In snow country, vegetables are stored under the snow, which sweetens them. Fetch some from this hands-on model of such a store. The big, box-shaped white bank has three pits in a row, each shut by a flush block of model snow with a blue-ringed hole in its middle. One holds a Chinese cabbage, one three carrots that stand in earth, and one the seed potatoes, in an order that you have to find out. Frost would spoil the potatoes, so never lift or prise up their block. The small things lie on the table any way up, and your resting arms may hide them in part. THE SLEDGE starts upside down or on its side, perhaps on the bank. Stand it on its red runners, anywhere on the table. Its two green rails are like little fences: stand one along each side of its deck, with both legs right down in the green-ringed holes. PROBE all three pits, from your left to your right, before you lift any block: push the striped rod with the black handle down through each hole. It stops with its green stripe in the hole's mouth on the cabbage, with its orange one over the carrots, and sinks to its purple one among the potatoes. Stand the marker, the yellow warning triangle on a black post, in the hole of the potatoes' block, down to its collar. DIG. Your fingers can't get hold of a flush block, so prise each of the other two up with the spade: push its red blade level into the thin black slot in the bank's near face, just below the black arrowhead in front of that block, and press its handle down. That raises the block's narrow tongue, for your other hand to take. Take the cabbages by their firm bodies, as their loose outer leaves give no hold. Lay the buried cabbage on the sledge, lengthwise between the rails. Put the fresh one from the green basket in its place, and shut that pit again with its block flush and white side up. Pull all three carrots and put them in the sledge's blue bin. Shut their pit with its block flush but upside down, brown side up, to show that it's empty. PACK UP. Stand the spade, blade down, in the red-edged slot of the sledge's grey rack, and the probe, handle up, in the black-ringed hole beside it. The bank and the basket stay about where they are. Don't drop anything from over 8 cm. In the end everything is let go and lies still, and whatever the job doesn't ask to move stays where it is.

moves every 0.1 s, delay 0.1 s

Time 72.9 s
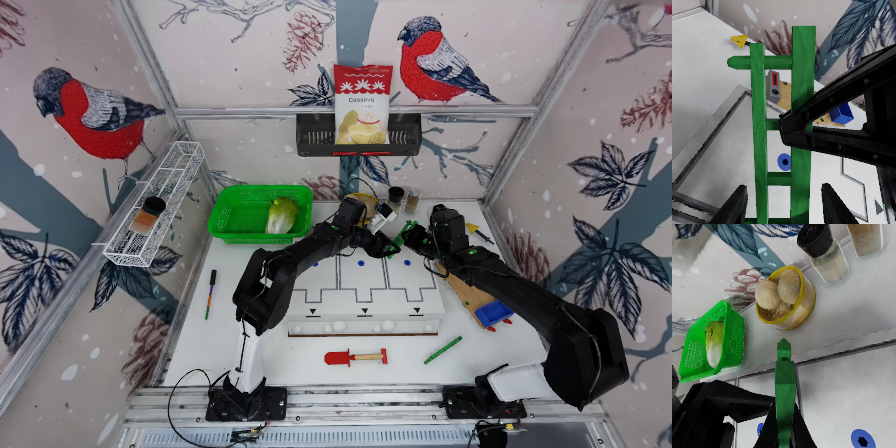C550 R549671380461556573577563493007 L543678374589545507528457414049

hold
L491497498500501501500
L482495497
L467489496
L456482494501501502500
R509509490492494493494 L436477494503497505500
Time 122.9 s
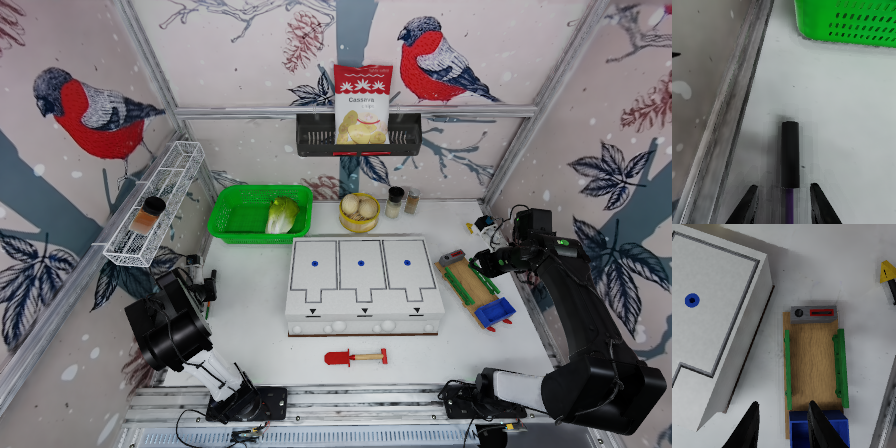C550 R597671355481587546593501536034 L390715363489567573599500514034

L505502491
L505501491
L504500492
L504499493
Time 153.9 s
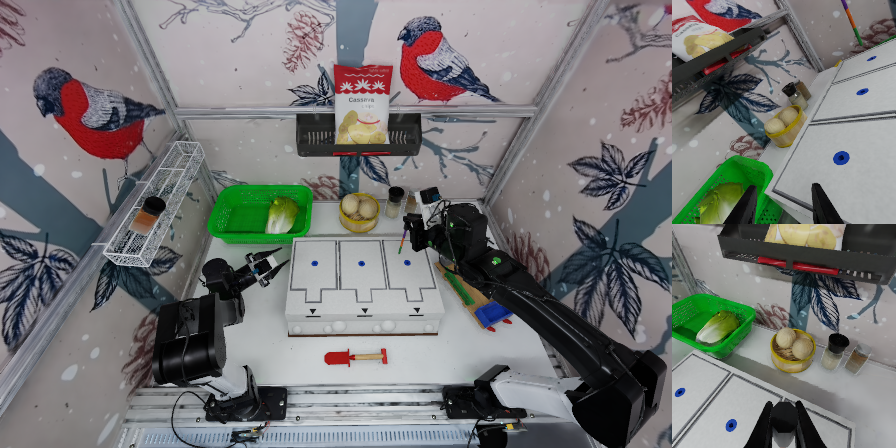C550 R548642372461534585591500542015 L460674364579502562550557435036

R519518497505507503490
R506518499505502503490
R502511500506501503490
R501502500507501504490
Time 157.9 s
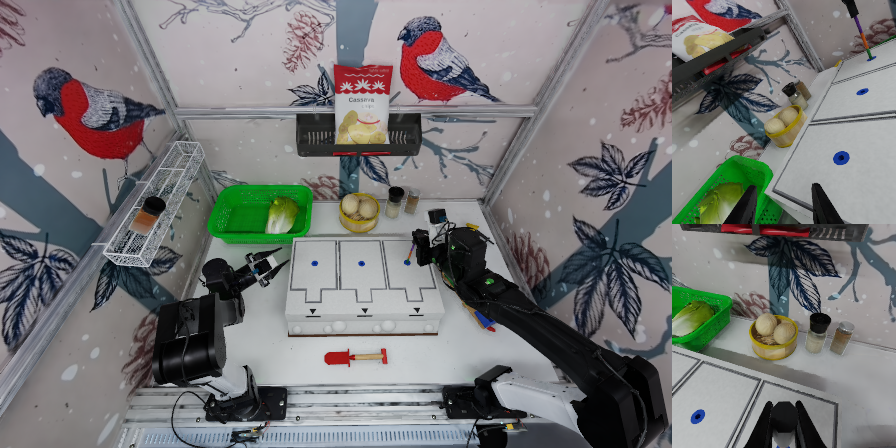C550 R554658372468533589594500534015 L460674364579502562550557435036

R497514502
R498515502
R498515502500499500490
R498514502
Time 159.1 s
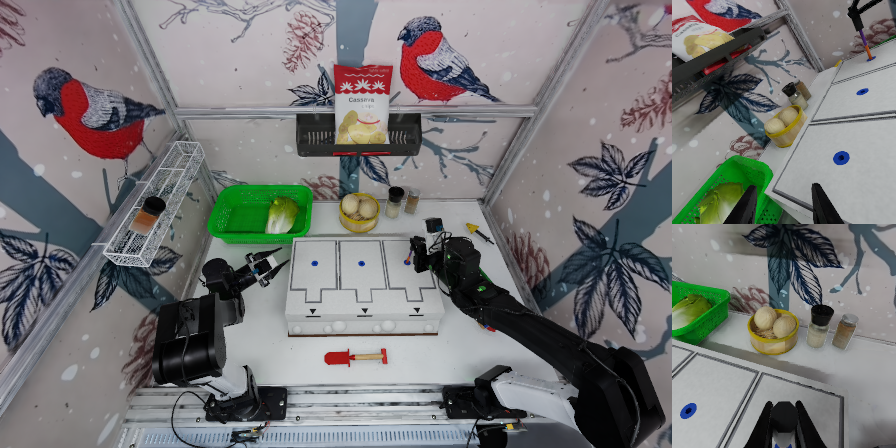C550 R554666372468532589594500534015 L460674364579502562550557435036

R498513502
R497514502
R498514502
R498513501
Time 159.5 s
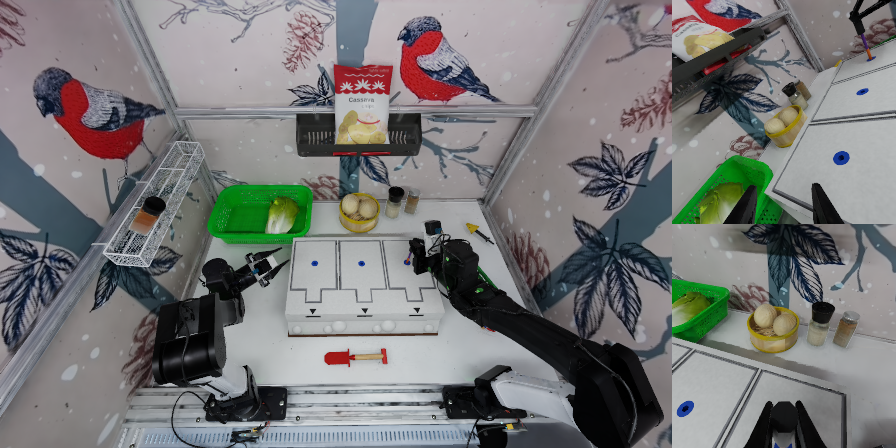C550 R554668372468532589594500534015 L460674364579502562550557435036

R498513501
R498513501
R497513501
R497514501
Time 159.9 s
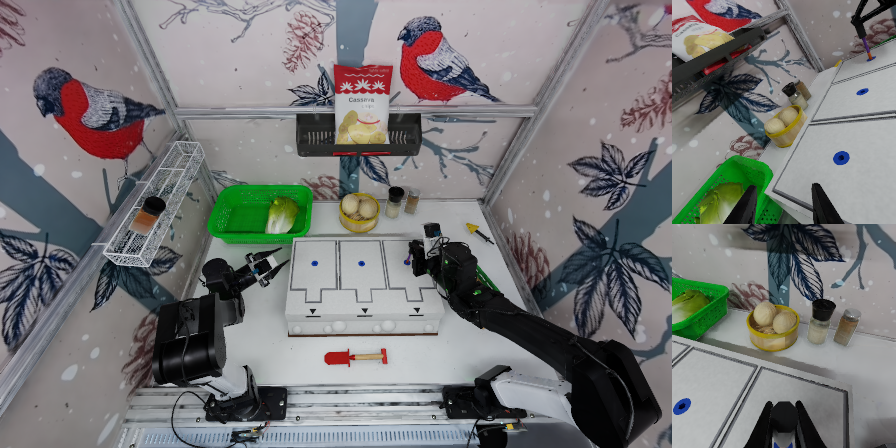C550 R554671372468532589594500534015 L460674364579502562550557435036

R498514501
R498514502
R498514501
R498514501500498499490
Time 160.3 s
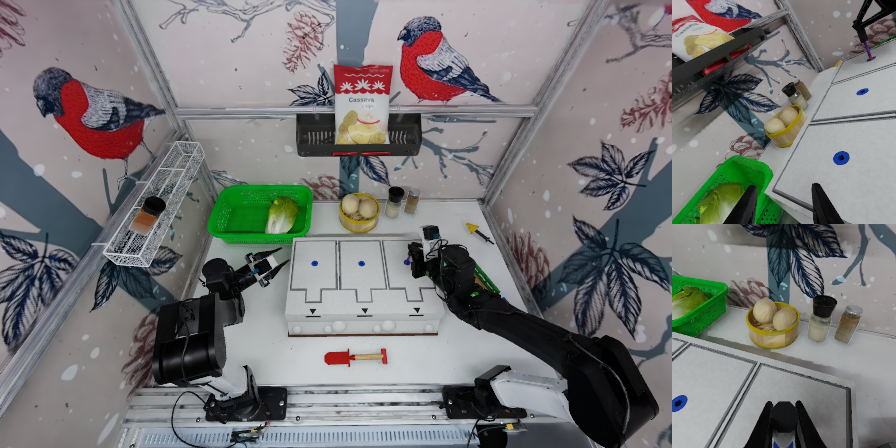C550 R554673372468532589594500534015 L460674364579502562550557435036

R498513501
R498513501
R498513501
R498512501
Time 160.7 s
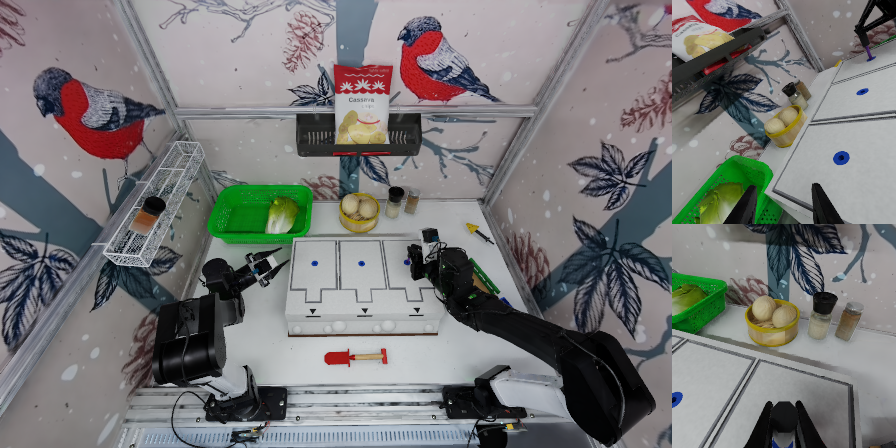C550 R555676372468532589594500534015 L460674364579502562550557435036

R498513501
R498513501
R498514500498499499490
R499514500
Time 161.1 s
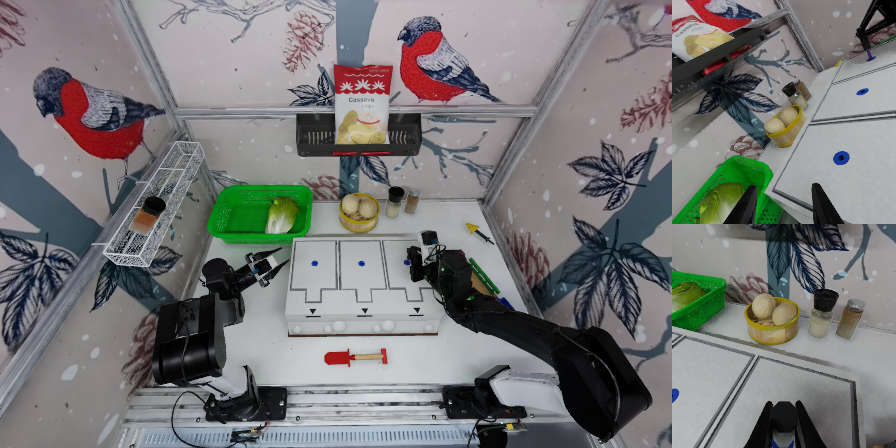C550 R555678372468531589594500534015 L460674364579502562550557435036

R499511500
R498509500
R498508500
R498508500
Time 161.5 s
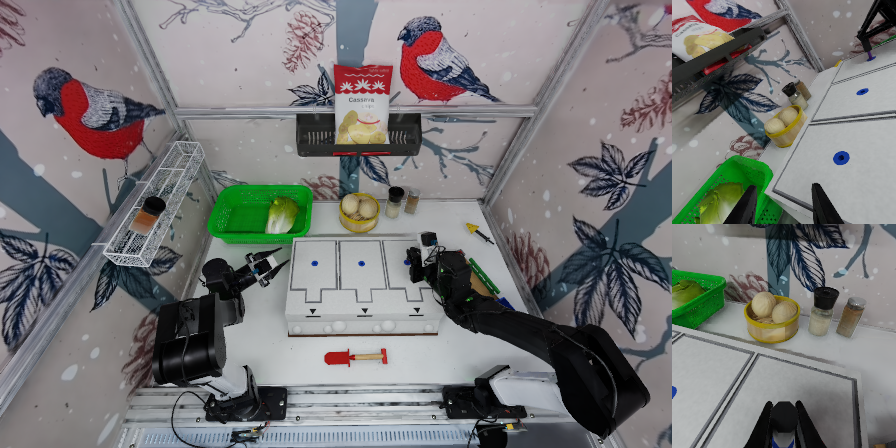C550 R555679372468531589594500534015 L460674364579502562550557435036

R498509500
R498509500
R499508500
R499504499
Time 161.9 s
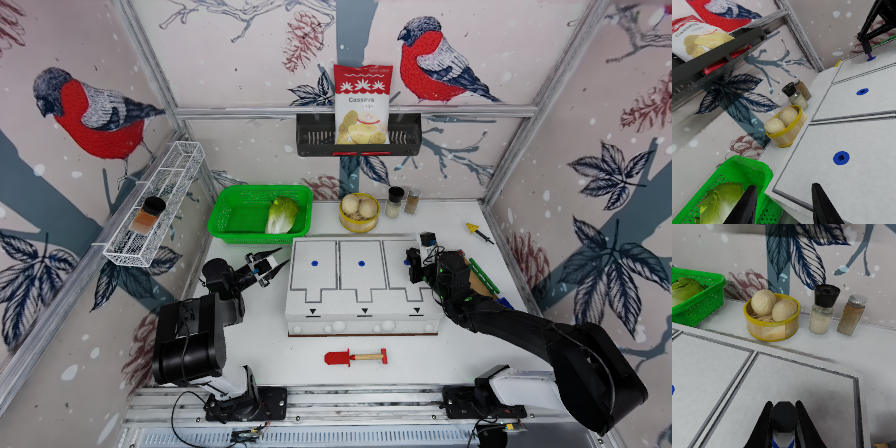C550 R554681372468533589594500534015 L460674364579502562550557435036

hold
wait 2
R500499499498499499490 L510506500492499499500
R500498499497499498490 L520513501485499497500
R500490498496499498490 L542517497477501497500
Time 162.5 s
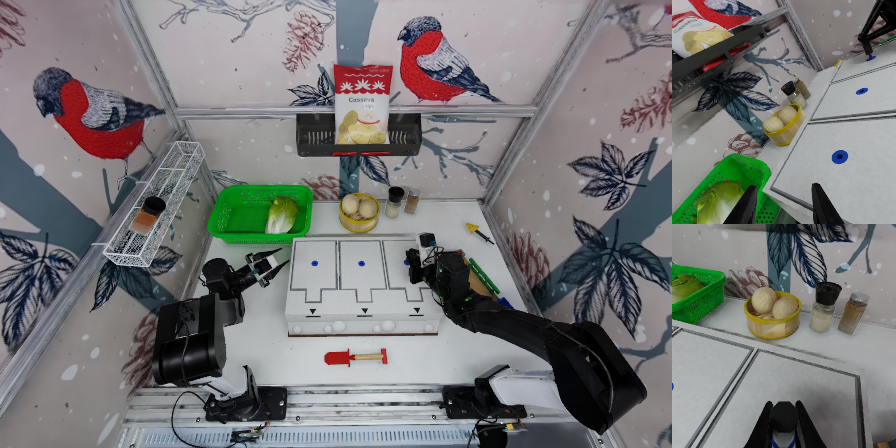C550 R554681372467533588594500534015 L461675364578504562551554433036

R500482498496500498490 L559518493472503497500
R501471498496500498490 L570517488468504497500
R501464498 L572514488467503498500
R502461499 L571511488468502499500
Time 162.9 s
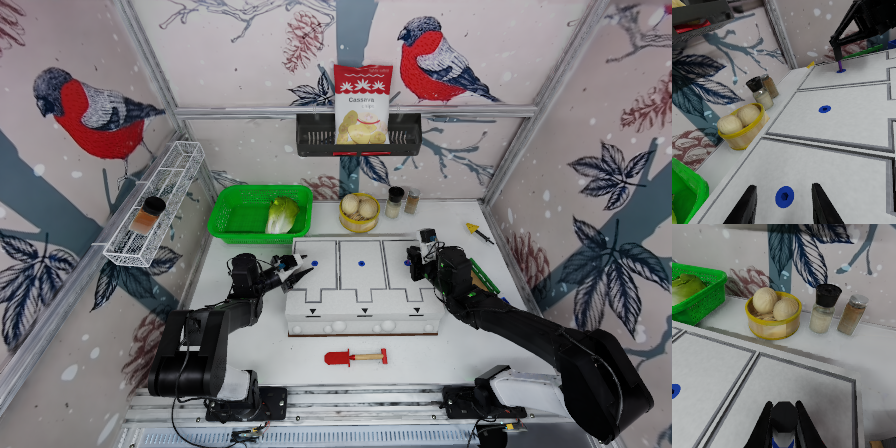C550 R554676372467536588594500535015 L481681360584517552545533417036

R502461498 L570508487469502500500
R503462498 L561504489474502501500
R502462497498501499490 L554502490479501501500
R502460497 L540503493485501501500
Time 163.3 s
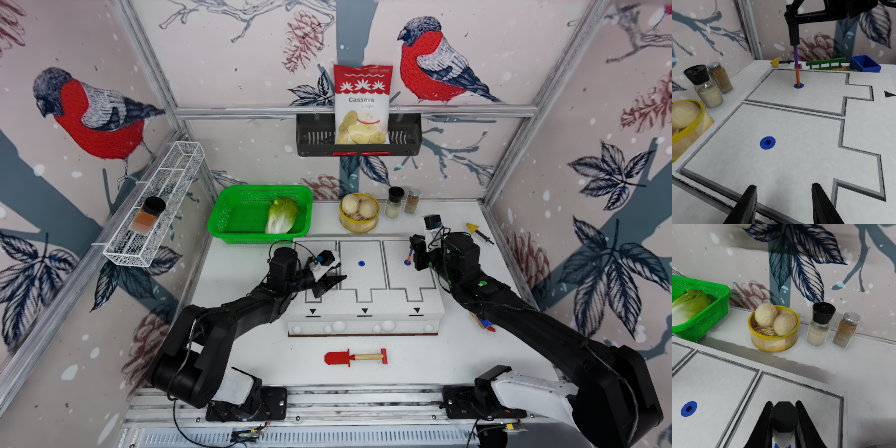C550 R554663373467536588594500535015 L505682354588530538537509408036

R503459497499501500490 L531501494490502501500
R503460498501501501490 L517498499495501500500
R502461498503501501490 L510495502
R502473498 L505495502
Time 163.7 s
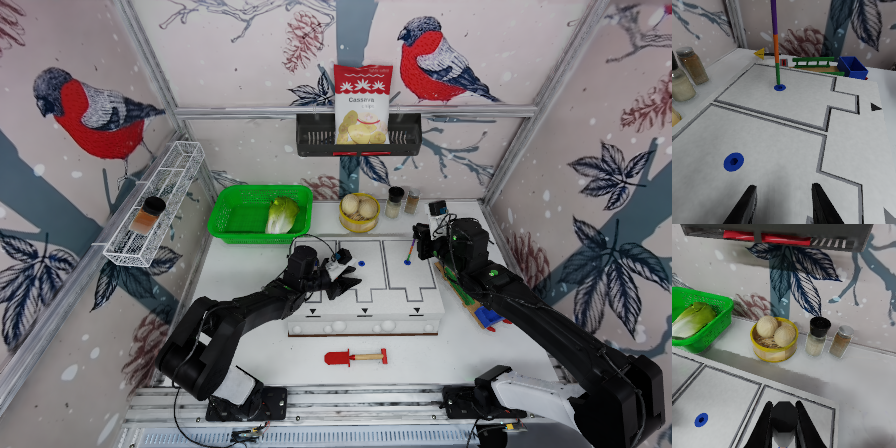C550 R554652374467535588594500535015 L514684352588535533535500406036

R503483498 L505495501
R512490500501503500490 L506494501
R522491504501505500490 L506494501
R542489510503509501490 L505494501
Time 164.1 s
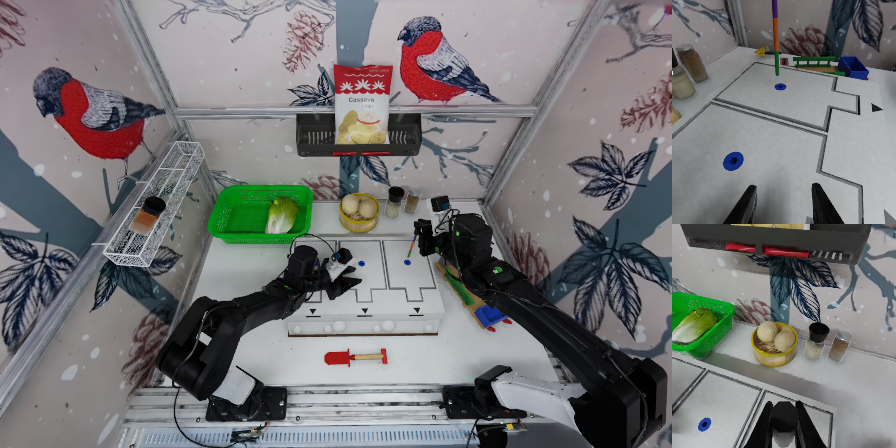C550 R555649374468534588594500534015 L514684352588535533536499407036

R559489515504513501490 L503496501
R569492518505515501490 L501497501
R571496519505516501490
R563504517505514501490
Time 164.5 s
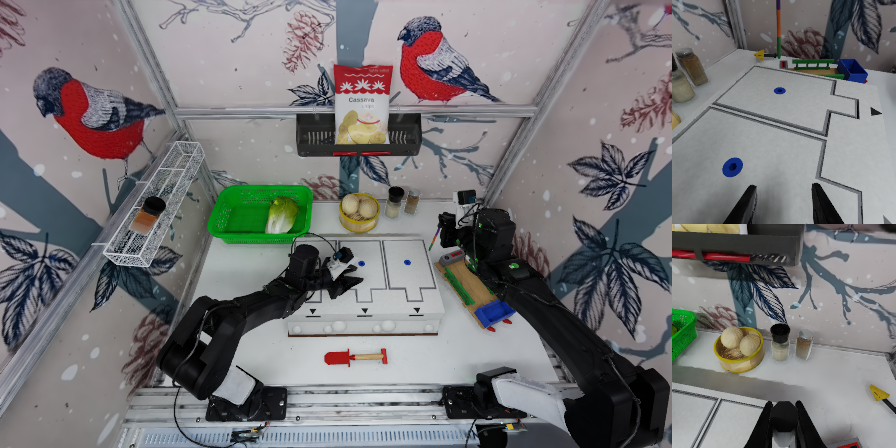C550 R575648380483532593598500518015 L515683352588535533535499406036

R554510517505512500490
R533522512504507500490
R515528508503503500490
R503525504503501500490
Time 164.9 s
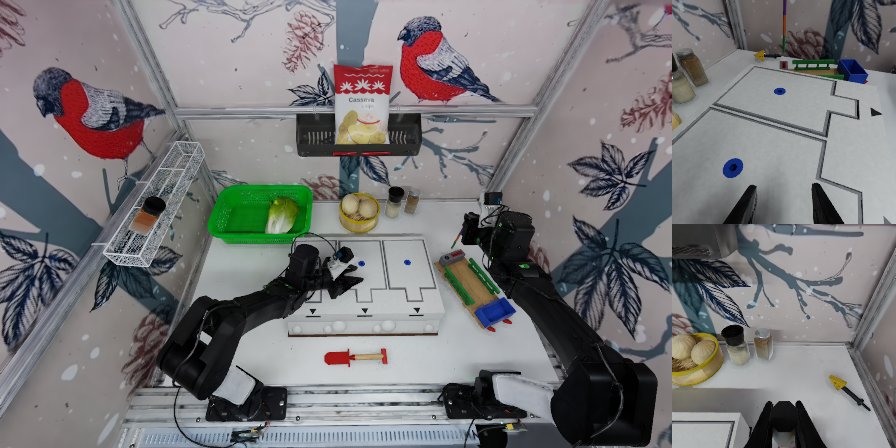C550 R594655384498531595600500503015 L515683353588535533535499406036

R500519503503500500490
R500513502503500500490
R500513501502500500490
R500507501
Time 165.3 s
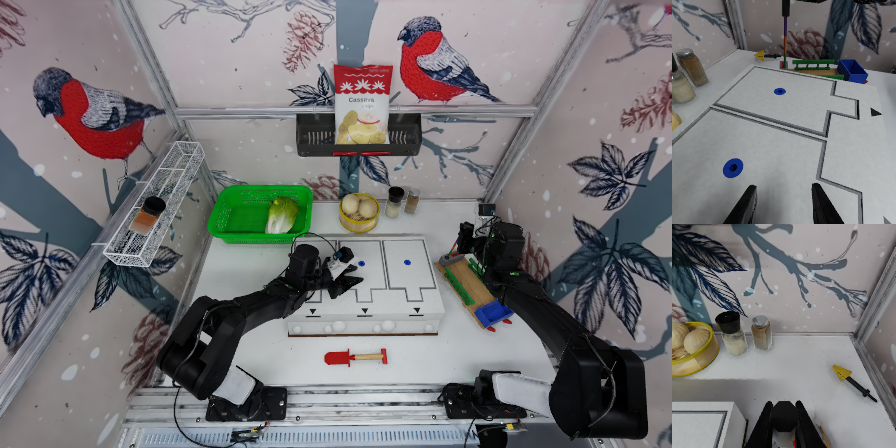C550 R594664384497532595600500503015 L515683353588535533535499406036

R500502502
R501497502
R500496502
R500498501
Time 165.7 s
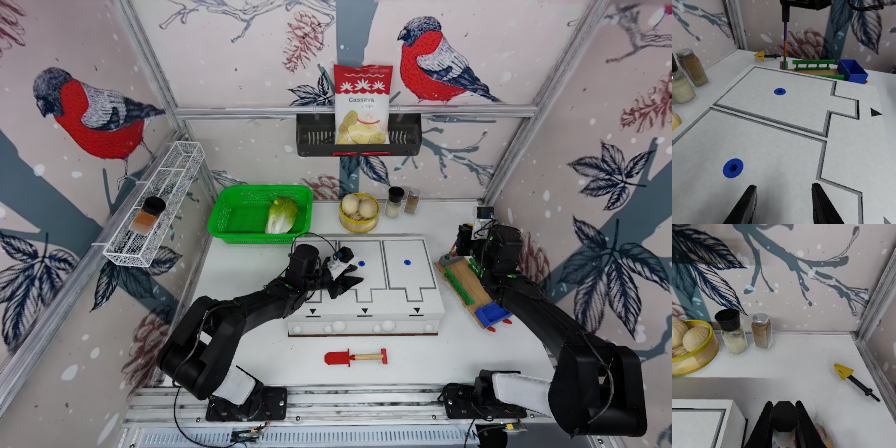C550 R594666384497532595600500503015 L515683353588535533535499406036

hold
hold
hold
hold
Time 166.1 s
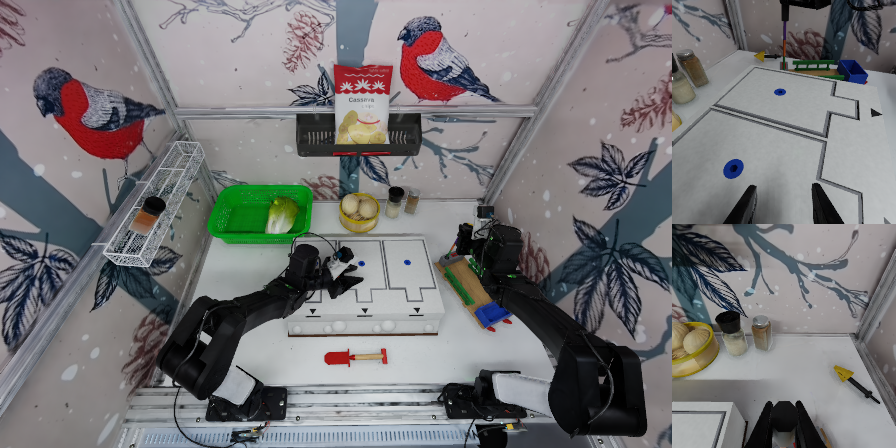C550 R594665384497531595600500503015 L515682353588534533535499406036

hold
R499502499
R497504498498500500490
R498504499
R498504500
R497504500
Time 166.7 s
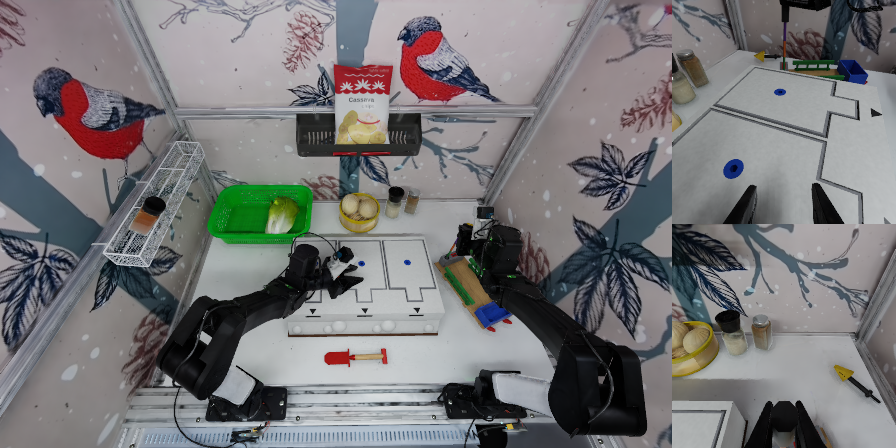C550 R594666384497531595600500503015 L515682353588534533535499406036

R497503499
R497502499
R497501499
R497501499
R498501499
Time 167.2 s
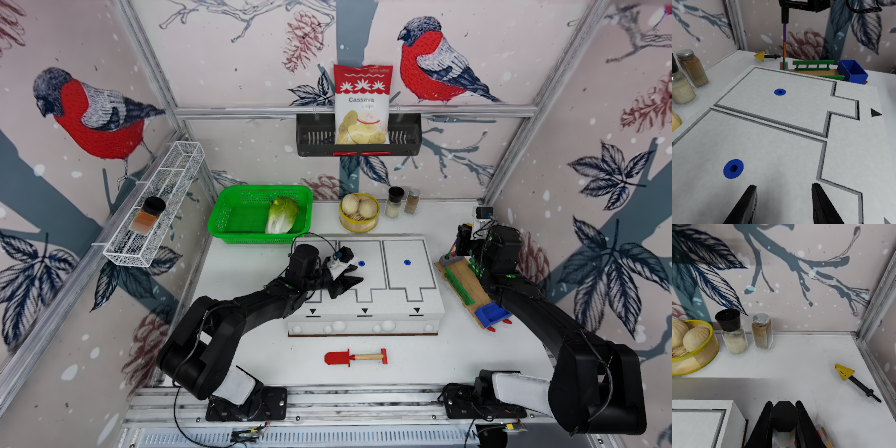C550 R593666384497532595600500504015 L515682353588534533535499406036

hold
hold
hold
R503501499
R505501498499502500490
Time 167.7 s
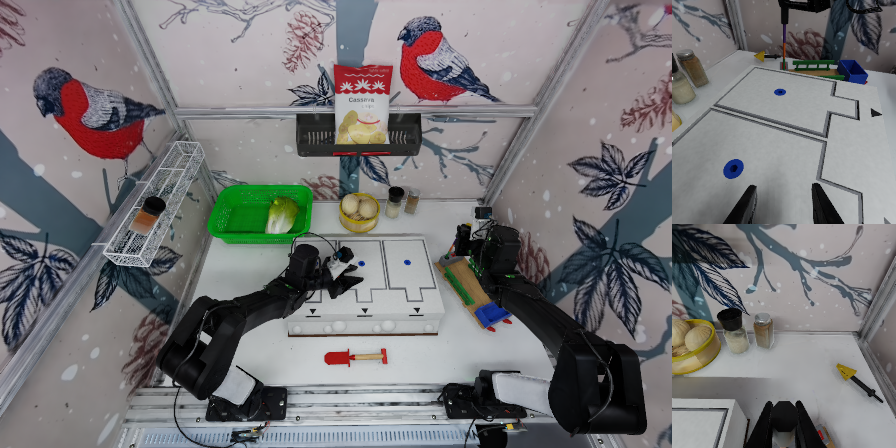C550 R593667384496532595600500504015 L515682353588534533535499406036

R505500498
R505500499
R504500499
R504499499
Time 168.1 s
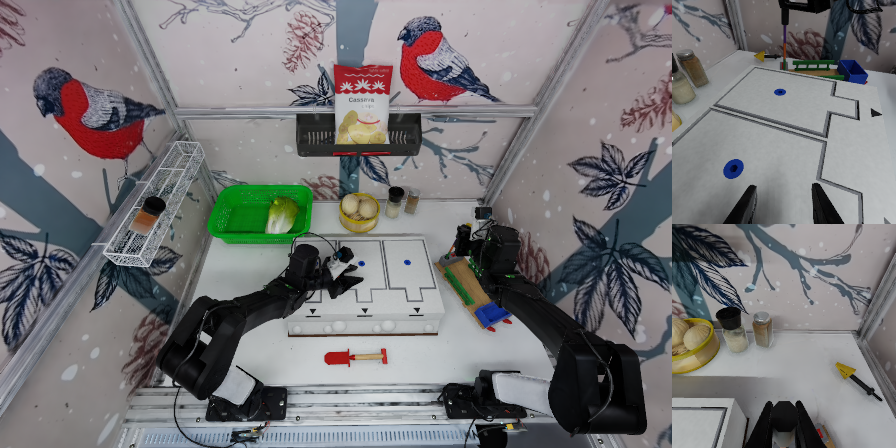C550 R593667384497532595600500503015 L515682353588534533535499406036

R504499499
R504499499
R504499499
R502499499
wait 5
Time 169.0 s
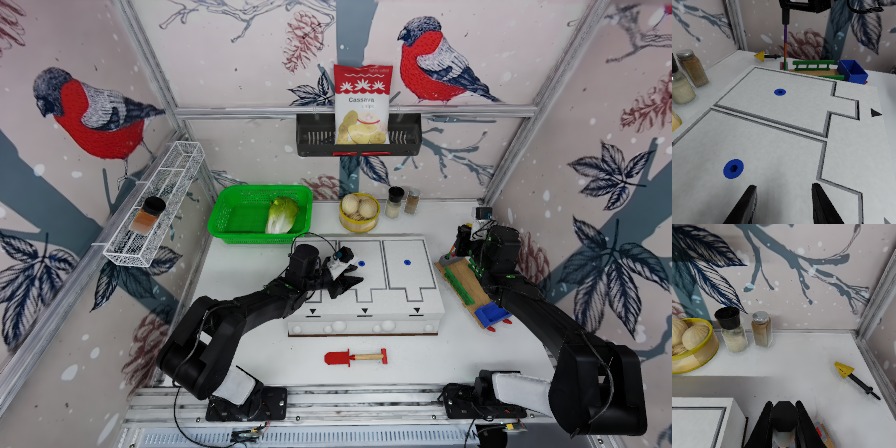C550 R593667384497533595600500503015 L515682353588534533535499406036

R500501501
R500503502
R500504503499500500490
R500506503
R500506505498499500490
R500507506
R500510506
R500512505499499500490
R500513504
R500514503
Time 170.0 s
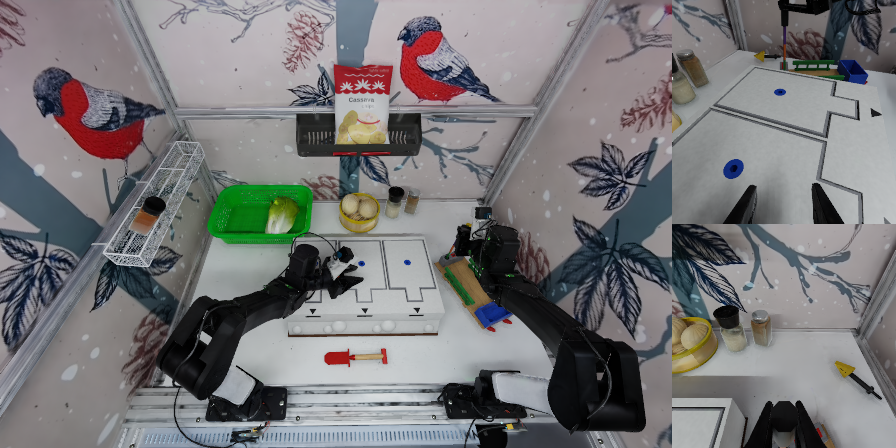C550 R594668385497533594600500503015 L515682353588534533535499406036

R500513503
R500513503500498500490
R500513502
R499512502
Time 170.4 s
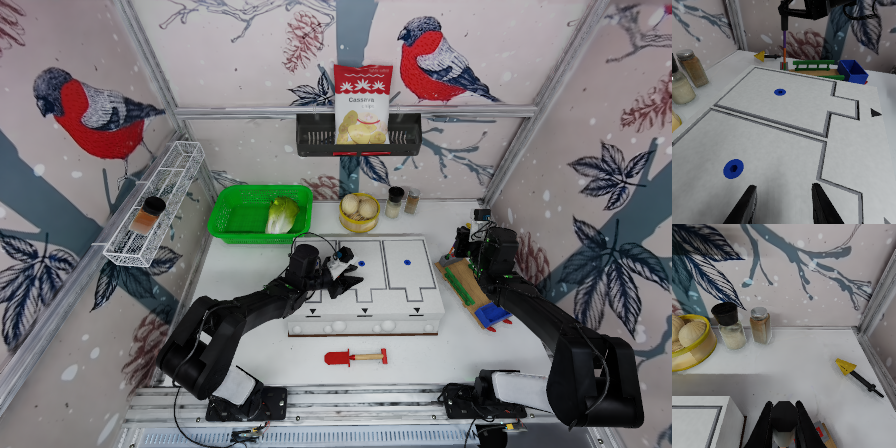C550 R594670385497534594600500503015 L515682353588534533535499406036

R499512502
R499513502
R499514502
R499512502
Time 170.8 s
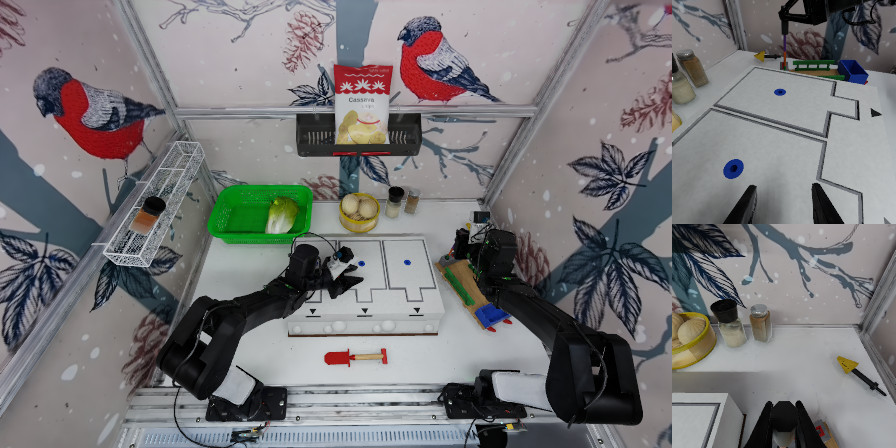C550 R594673385497534594600501503015 L515682353588534533535499406036

R499509502
R499506502
R499505502
R499505502
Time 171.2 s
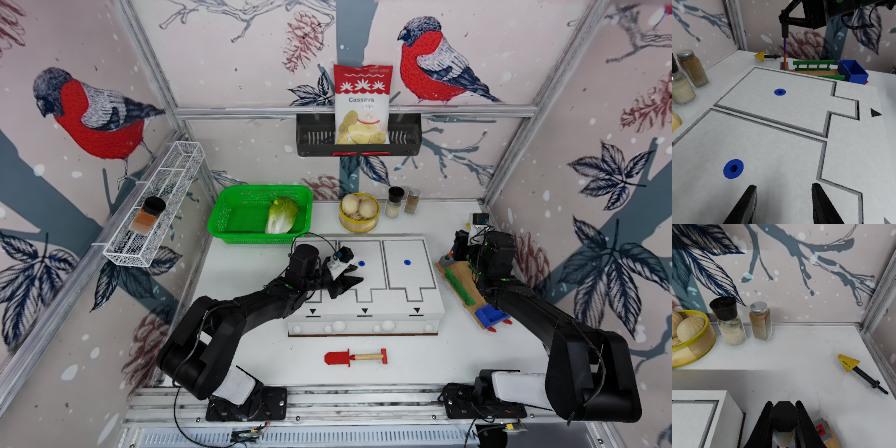C550 R594674385497534594600501503015 L515682353588534533535499406036

R499504502
hold
hold
hold
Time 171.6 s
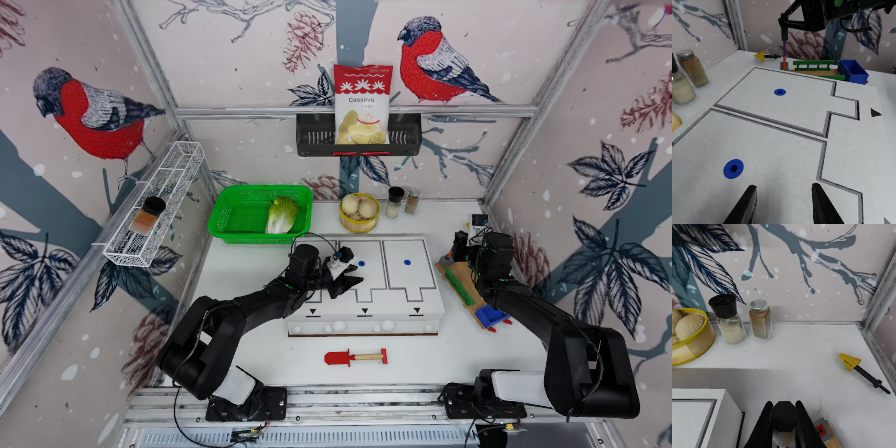C550 R594675385496534594600501504015 L515682353588534533535499406036

hold
hold
hold
hold
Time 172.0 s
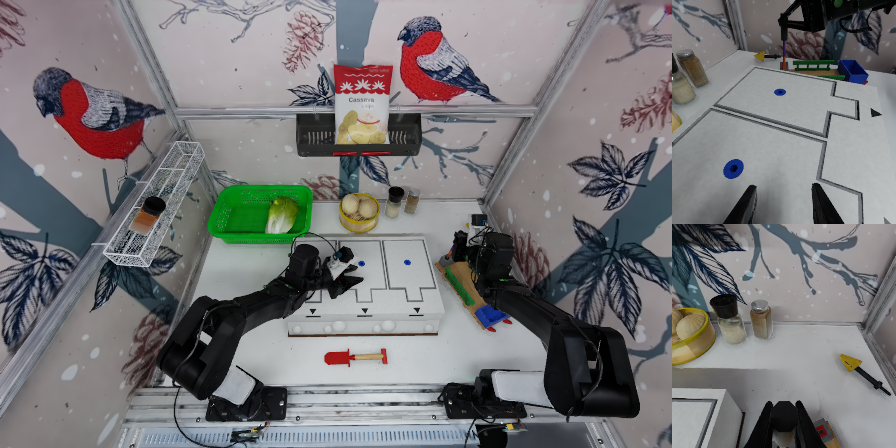C550 R594675385496534594600500504015 L515682353588534533535499406036

R500499500500500500526
R500499500500500500526
R500499500500500500521
hold
hold
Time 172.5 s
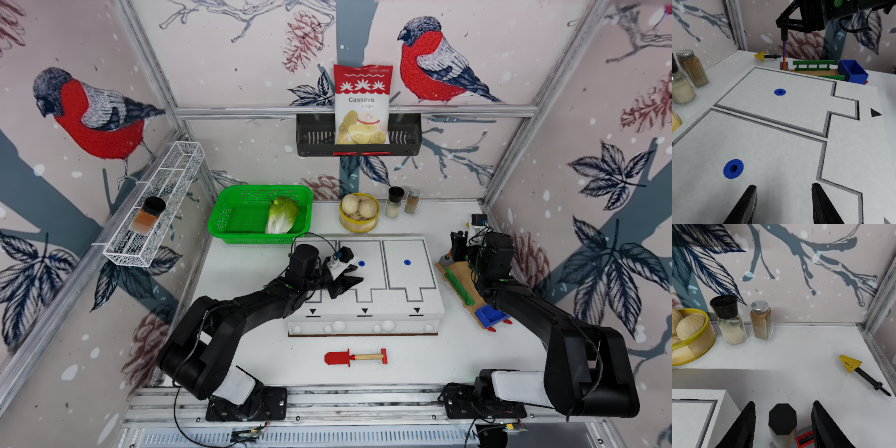C550 R594675385496534594600500504040 L515682353588534533535499406036

hold
R500502490497500500500
R499504480495499500500
R500505463491497498500
R500505450488495496500
R516512460479491489500
R530523472469487483500
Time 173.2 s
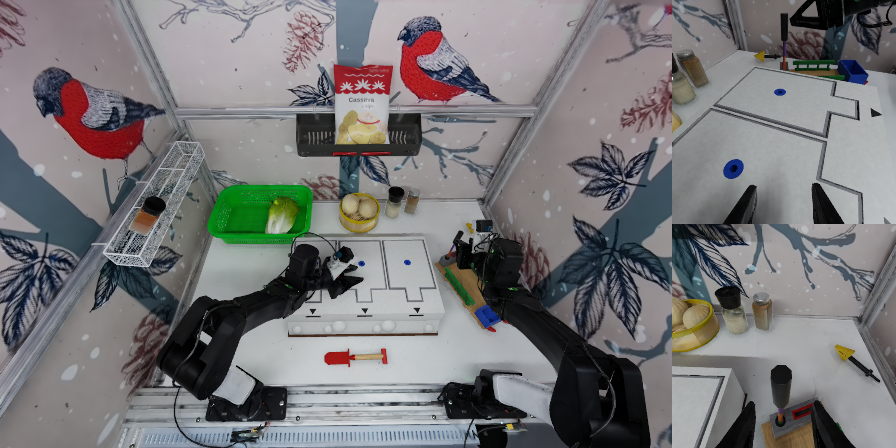C550 R595673376495537593600498506040 L515682353588534533535499406036

R544534499461486480495
R545536516460484479495
R541539526460482481494
R539540528461482482500
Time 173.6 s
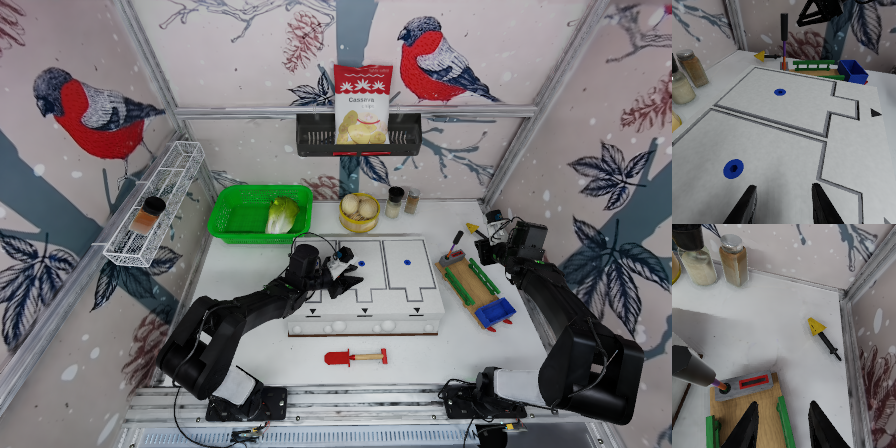C550 R613679381500565576597482516035 L515682353588534533535499406036

R538537529464482483495
R538535528466484484500
R536536526469485485500
R536537524471487486500
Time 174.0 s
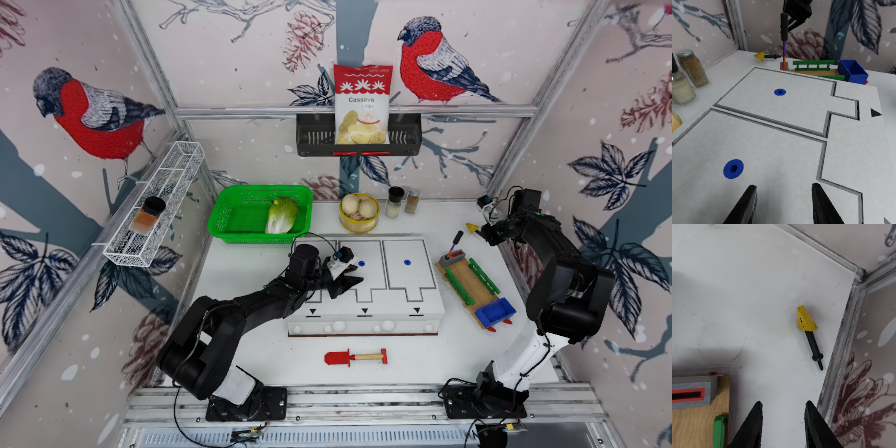C550 R626689398502584554589473538030 L515682353588534533535499406036

R532541523475490487500
R528543523480491489500
R519543516485494492500
R513541511490497495500
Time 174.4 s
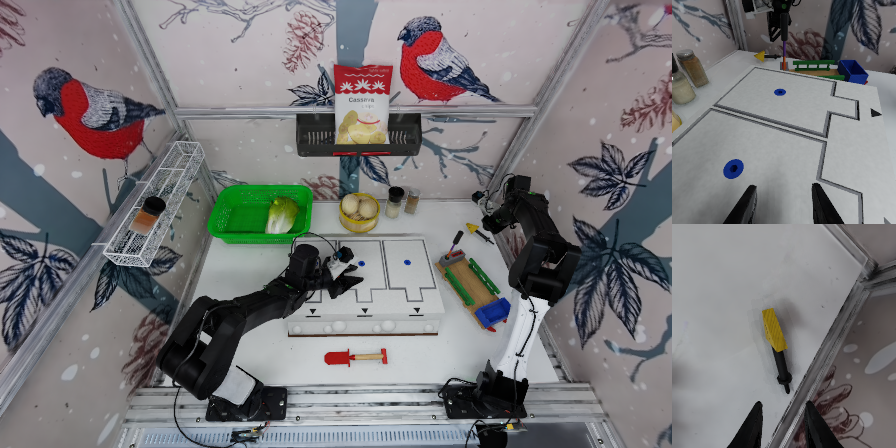C550 R637700414510591541580469551030 L515682353588534533535499406036

R506534501492499498500
R503527499494500500500
R502516498496500500500
R501508499497500500500
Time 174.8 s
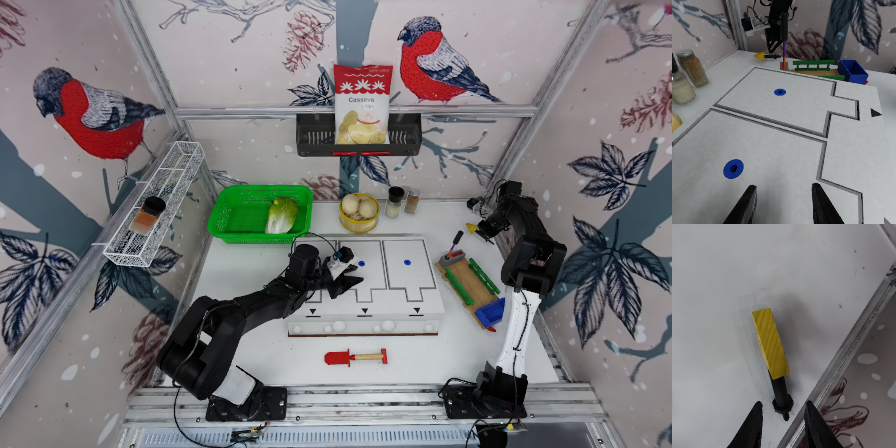C550 R639711416511593535579471554030 L515682353588534533535499406036

R501503498
R500502498
R499504495497500500500
R499506494496500500500
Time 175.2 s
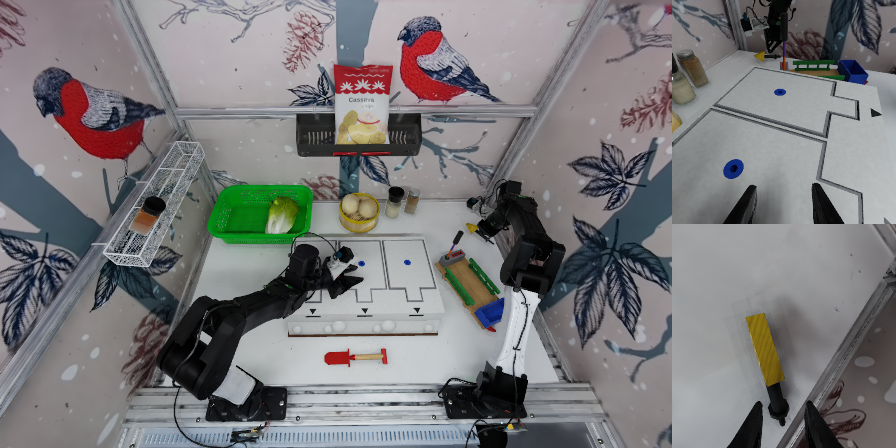C550 R640711417511593536578470554030 L515682353588534533535499406036

R499506494496500500500
R499506494496500500500
R500504495497501500500
R500500497
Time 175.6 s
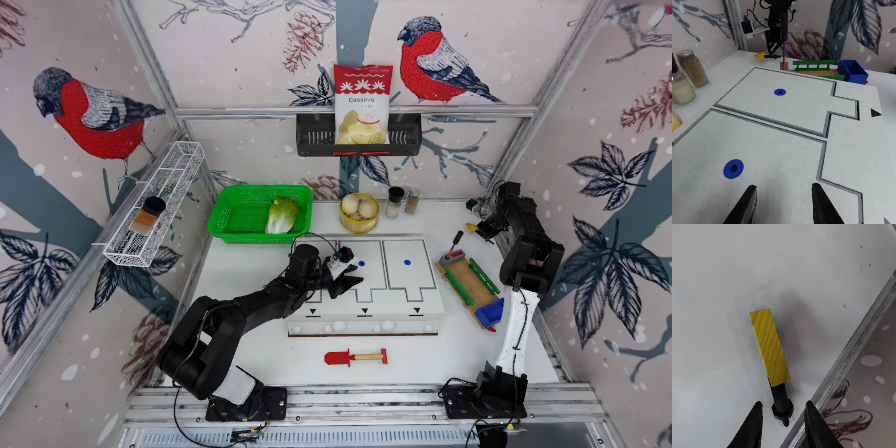C550 R640713416511594533578471555030 L515682353588534533535499406036

R500497500
R500497501
R500497501
hold
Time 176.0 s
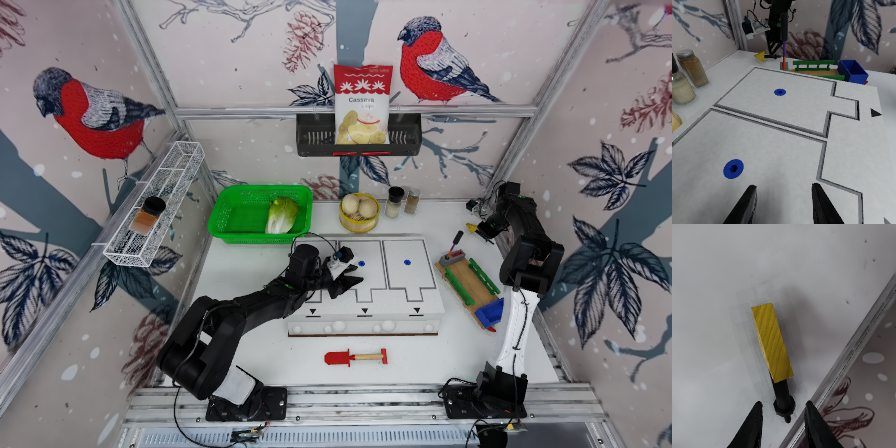C550 R640712416511594532578471555030 L515682353588534533535499406036

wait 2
R501507504
R503515508501500500500
R503520509
R503523509
R502518508
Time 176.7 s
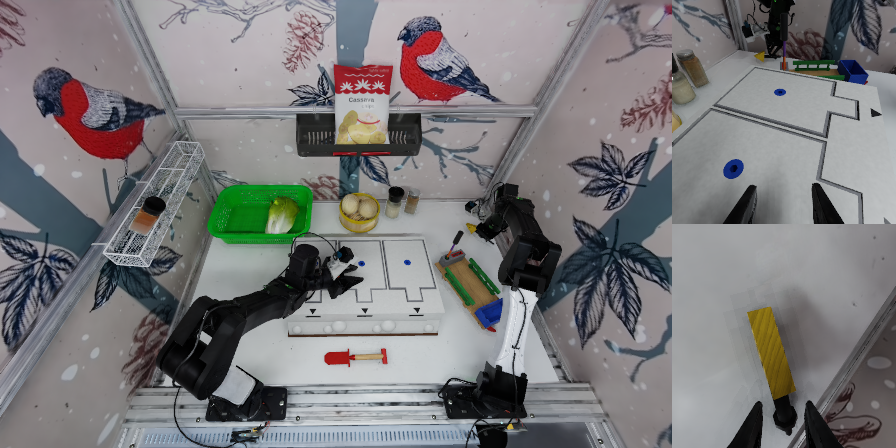C550 R640716416511594532578472555030 L515682353588534533535499406036

R502513509
R502506508
R501504506
R501503505
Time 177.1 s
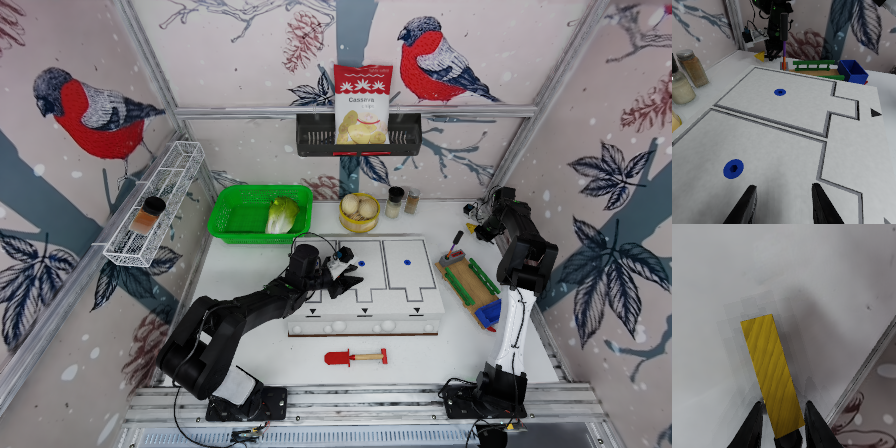C550 R640720418511594532578472555030 L515682353588534533535499406036

R501503504
R501503504
R500503503
R500503503
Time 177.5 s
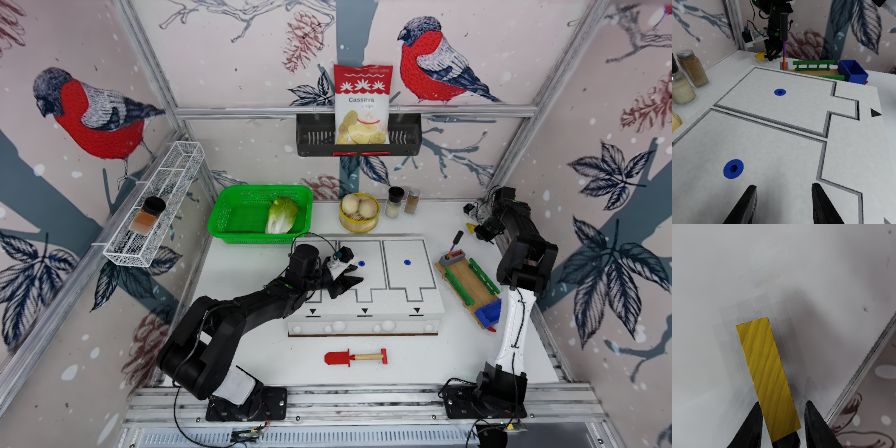C550 R641720418512594533578471555030 L515682353588534533535499406036

R500503502
R500502500
hold
hold
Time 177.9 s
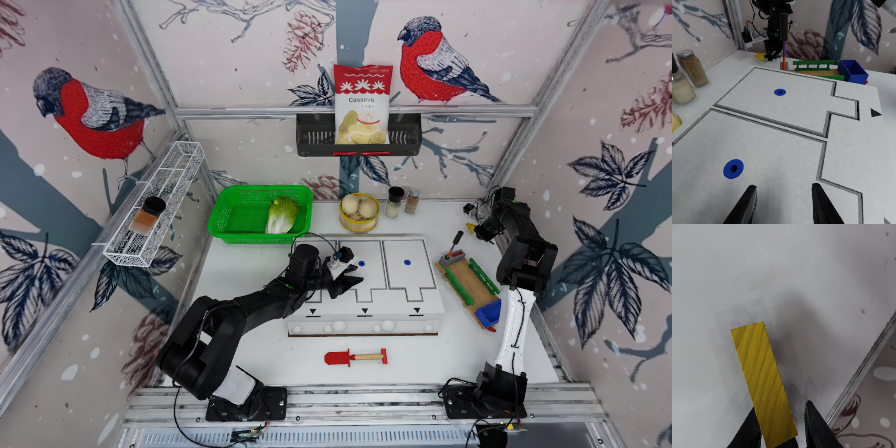C550 R641720419512593533578470555030 L515682353588534533535499406036

R499502499
R499502499
R495501498
R492501497
R493501497499500501470
R494501496498500501471
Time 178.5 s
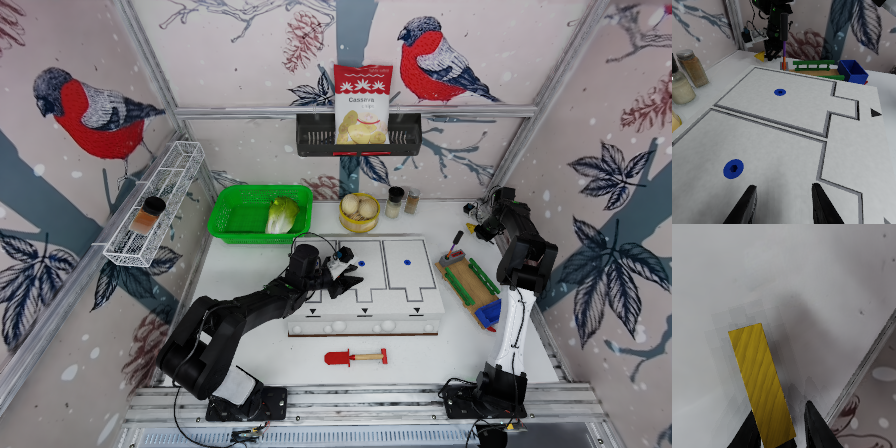C550 R641721419512593534578470555021 L515682353588534533535499406036

R495499498499500501488
R495498497499500501489
R495498497499500501489
R494494495
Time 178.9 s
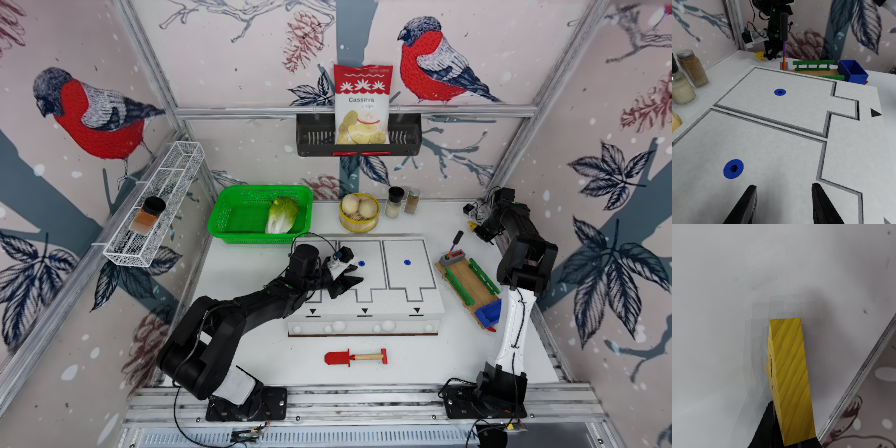C550 R641721419512593534579470554012 L515682353588534533535499406036

R493490492
R491483487
R490476483
R490471483
